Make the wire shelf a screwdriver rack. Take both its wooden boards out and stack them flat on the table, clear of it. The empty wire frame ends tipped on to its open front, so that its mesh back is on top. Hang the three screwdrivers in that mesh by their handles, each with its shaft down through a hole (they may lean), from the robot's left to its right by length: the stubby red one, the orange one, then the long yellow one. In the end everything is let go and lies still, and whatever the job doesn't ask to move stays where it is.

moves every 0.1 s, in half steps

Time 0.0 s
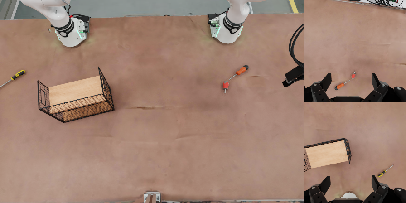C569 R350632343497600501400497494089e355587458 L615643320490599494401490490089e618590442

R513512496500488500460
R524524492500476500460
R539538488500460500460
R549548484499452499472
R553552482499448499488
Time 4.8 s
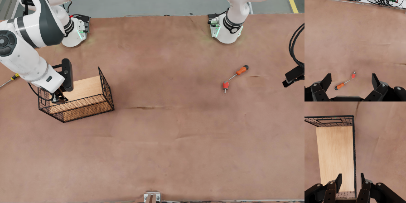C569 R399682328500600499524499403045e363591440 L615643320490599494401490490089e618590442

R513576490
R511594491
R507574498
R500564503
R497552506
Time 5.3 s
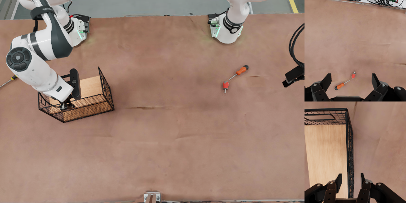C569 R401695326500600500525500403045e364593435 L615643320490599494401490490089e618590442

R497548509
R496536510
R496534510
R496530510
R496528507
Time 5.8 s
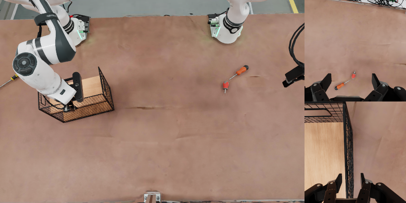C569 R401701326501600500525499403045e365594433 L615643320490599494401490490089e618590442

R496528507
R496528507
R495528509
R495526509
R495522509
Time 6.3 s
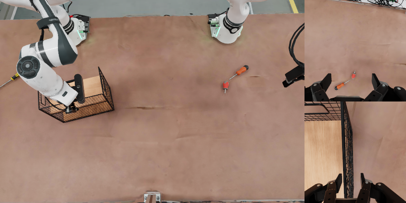C569 R401705326501600500525499403045e365594431 L615643320490599494401490490089e618590442

R495516509
R495510509
R495508509499500501460
R495506509499500501460
R495506509500500503460
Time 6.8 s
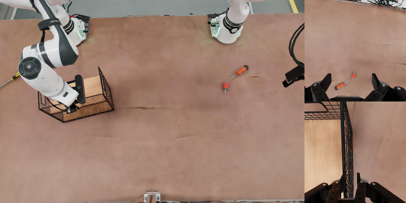C569 R401707326501600500525499403020e365594431 L615643320490599494401490490089e618590442

R496502507500500503472
R496498504499500501489
R497492500
R497492500
R497492500
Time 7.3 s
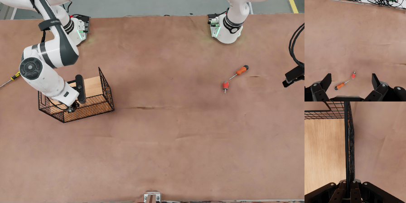C569 R401708327501600500525500403004e365594431 L615643320490599494401490490089e618590442

R497492500
R497492500
R497492500
R497492500
R497492500
R497492500
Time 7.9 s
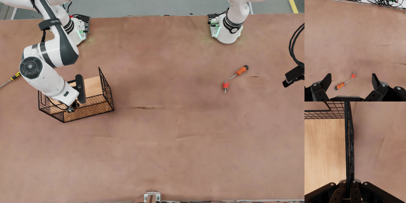C569 R401708327501600499525499403004e365594431 L615643320490599494401490490089e618590442

R497492500
R497492500
R497492500
R497492500
R497494500
R499494499
R497494497
R497494497
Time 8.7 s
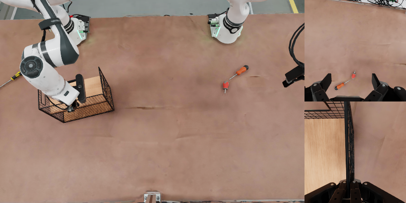C569 R401708327500600499525499403004e365594432 L615643320490599494401490490089e618590443

R500476500 L479512516497506497460
R503460503 L457524533494512492460
R504452501 L450528541493514490460
R514448508500502500496 L442530558490516487460
R524444518501504499496 L443530568488516486460
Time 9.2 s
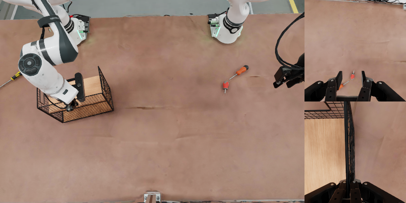C569 R400706328500600498525498403004e365593433 L607647322492599493400492496047e617589446

R533442526 L443532573487518485460
R533450523 L462524563490512487468
R545460537501506499496 L462526563490512487484
R557470550501510499496 L460528562488512486494
R568478562501512499496 L449534565487514485500
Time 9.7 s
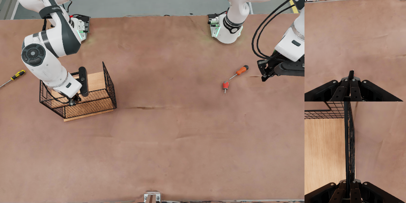C569 R405700331500600497521497402004e365592437 L596653331497599489400498507000e615587458

R556482554501510499496 L460526553488512489500
R559482554500508497496 L459526557488512489500
R558482553499510499496 L459526557487512488500
R565482554497510497496 L452530562486514486500
R555482541497508497496 L461524552487510488500
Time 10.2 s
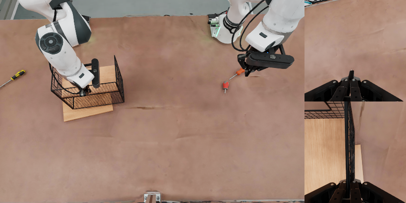C569 R417700343499600498514498401004e366590443 L584660341502599484402505519000e615586468

R559482543497508497496 L461524554487510488500
R562484543497510497496 L460524556487512488500
R569486547497512497496 L452528559486514486500
R559484537499508496496 L464522549487510488500
R560486538499508496496 L463522550486510489500
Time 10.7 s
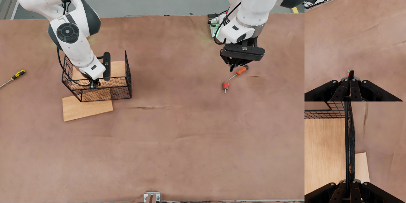C569 R427701352498600497509497400004e367589446 L573666350506598479405512527000e614587475

R562486540499508496496 L460522550486512489500
R567488545497510494496 L452526556484514488500
R557486536497508494496 L464520546486510489500
R546492525499506496496 L461520549486510489500
R534500511501504496496 L461522549486512489500
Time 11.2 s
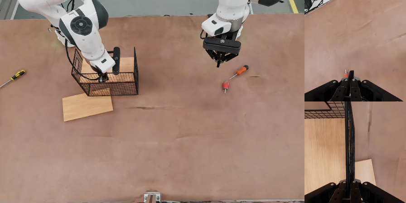C569 R435703360498600497504497400004e368589448 L563671358509596474408519535000e614588480

R527506501503504497496 L454526553484514488500
R524504495 L467518543486510489500
R525512488504502496496 L463518545486510489500
R527520484506502494496 L460518545486512489500
R528526480506502494496 L451522550483514489500
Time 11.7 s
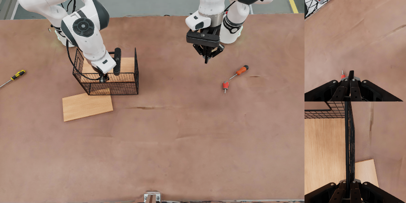C569 R435705361498600498503498400004e368589447 L553677367513594468413526543000e613588483

R527522481506502494496 L464516540486512492500
R525518483506502494496 L463518542484512490500
R525518483506502494496 L463518542484512490500
R525518483506502494496 L451522548483514489500
R525518483506502494496 L463516539486512492500
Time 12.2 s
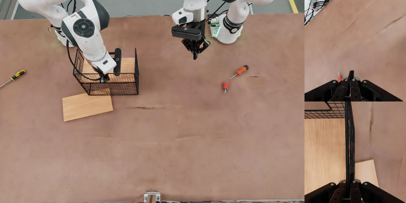C569 R436705361498600498503498400004e369590446 L542683376515591462420534549000e612589485

R525518483506502494496 L460520539486512492500
R525518483506502494496 L455522538486514492500
R521518487506500497496 L446528542486516489500
R514518494506500497496 L454524533489512492500
R507516501 L447528535489512492500
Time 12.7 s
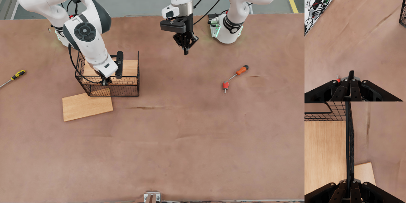C569 R439706357500600499502499400004e370591443 L533687384517587454427542554000e610589486

R500516508 L443532534490514493500
R496516513 L433536538489516492500
R496514513 L444528529491512495500
R496514513 L438528527493512493500
R496514513 L433528524493512493500
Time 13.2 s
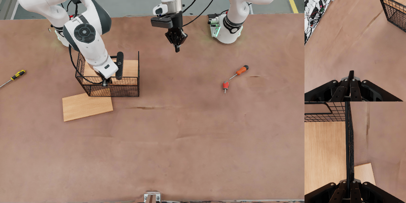C569 R439706357500600499501499400004e370591442 L524694393517583447435550558000e606589483

R496514513 L424532527491514492500
R496514513 L440528520493510493500
R496514513 L437530522496510493500
R496514513 L432532518494510492500
R496514513 L423536523493512490500
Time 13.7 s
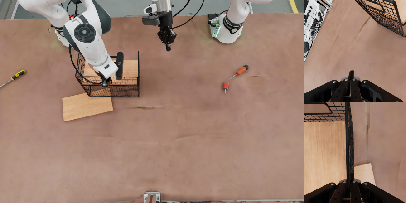C569 R439706357500600499501499400004e370591442 L513699398517578440445558560000e601589471

R496514513 L432532521497510494500
R496514513 L425540523501510496500
R496514513 L421542518500510494500
R496514513 L414546523497512492500
R496514513 L428542525500508494500
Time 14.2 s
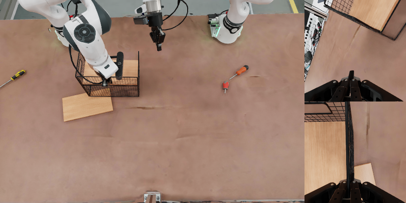C569 R439706357500600499501499400004e370591442 L501705403515575435454563562000e593593447

R496514513 L427548524500508494500
R496514513 L423546517496510493500
R496514513 L415544516491512492500
R496514513 L431534514491510495500
R496514513 L428538514491510495500
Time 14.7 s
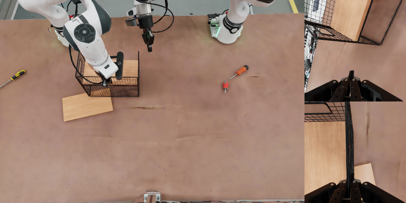C569 R439706357500600499501499400004e370591442 L488714408514573433463567565000e579603435

R496514513 L424538510491510495500
R496514513 L415540507490512493500
R496514513 L431532506491510495500
R496514513 L428538506491510492500
R496514513 L424540501491512489500
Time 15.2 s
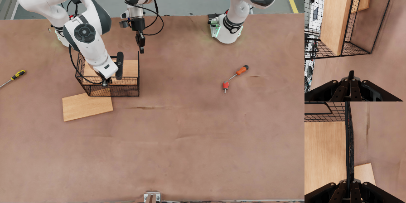C569 R439706357500600499501499400004e370591442 L477722410511569429470571564000e568613433

R496514513 L414542500490516487500
R496514513 L429534501493512490500
R496514513 L428536503493512490500
R496514513 L422536500491514489500
R496514513 L412540499490516487500
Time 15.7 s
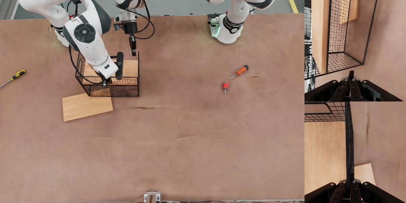C569 R439706357500600499501499400004e370591442 L464729411508566425479575563000e557624434

R496514513 L431532500491512489500
R496514513 L428536503491512489500
R496514513 L424538501491514489500
R496514513 L418536499488514489500
R496514513 L429530498490512490500
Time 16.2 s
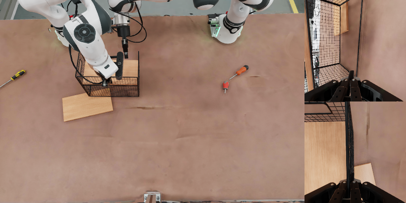C569 R439706357500600499501499400004e370591442 L451737412505562422488578561000e548635438

R496514513 L438528501491510492500
R496514513 L445522500493508490500
R496514513 L450516497493508493500
R496514513 L457512495493508493500
R496514513 L463508495493506493500
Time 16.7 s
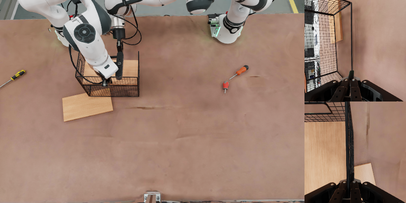C569 R439706357500600499501499400004e370591442 L443743413504560420494580560000e543644442

R496514513 L470506496494506494500
R496514513 L470504496494506494500
R496514513 L473502496493506496500
R496514513 L473502496493506496500
R496514513 L474502498493504496500
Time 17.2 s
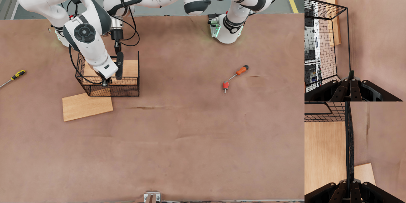C569 R439706357500600499501499400004e370591442 L440745413503559419496581559000e541648444

R496514513 L480500498496504496500
R496514513 L486498497496504496500
R496514513 L490494496496502496500
R496514513 L491492495
R496514513 L491490495
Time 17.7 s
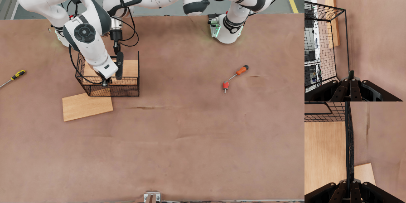C569 R439706357500600499501499400004e370591442 L439745413503559419497581559000e540650445

R496514513 L491492497
R496514513 L493494499
R496514513 L496498499
R496514513
R496514513
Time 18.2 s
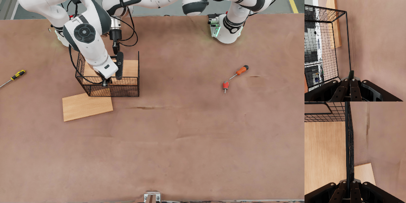C569 R439706357500600499501499400004e370591442 L438745413503557418499582557000e540652447

R496514513
R496514513
R496514513
R496514513
R496514513
R502494510503494500496 L528486505506500503540
R506472508503492500496 L554476510511498503540
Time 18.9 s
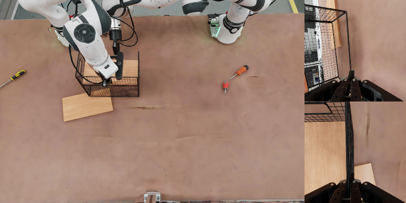C569 R439706357501600499501499400004e370591442 L438744413503558418499582558008e540650446

R507464507503492500496 L564472512513498504540
R514450505503490500496 L584462514517496505530
R521436504500490500496 L601458517520496505518
R527422504500490500496 L612458522523494505506
R548422508499490499496 L621456522524494507500
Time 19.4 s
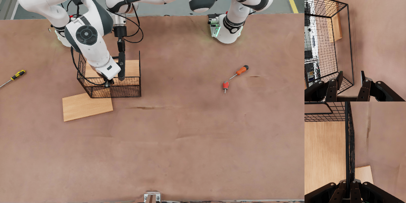C569 R442705356501600501505501400004e372592440 L448739414504564424498576564044e547638439

R568426510499490499496 L625456523523494508500
R582434513499488499496 L626456522521494507500
R594444515500490500496 L629458522521494507500
R596452512500492500496 L631458520520492505500
R595454508499494501496 L631458520519492507500
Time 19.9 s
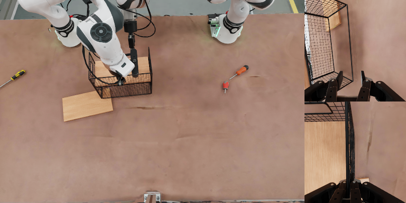C569 R459703357504600502512501401004e377595435 L465731417504574433496568574044e560620433

R593452504497494503496 L629456519519492507500
R591450501496494504496 L629456519519490507500
R588446501494494506496 L629456516519490507500
R589444500494494506496 L629454513519490507500
R589444500493494504496 L629454510517492505500
